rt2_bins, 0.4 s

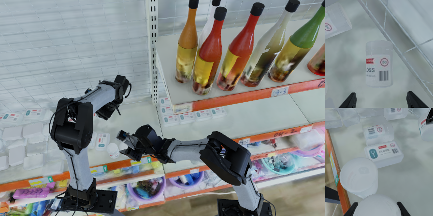R 216 201 60, 17 82 -55, 98 -21 -1, 49. L 389 330 72, 16 51 -84, 95 -32 -1, 65. Camera -112 27 885, 55 2 -83, 7 -100 2

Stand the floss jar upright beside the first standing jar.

0 127 129 127 127 128 128 224 127 129 127 129 129 128 81
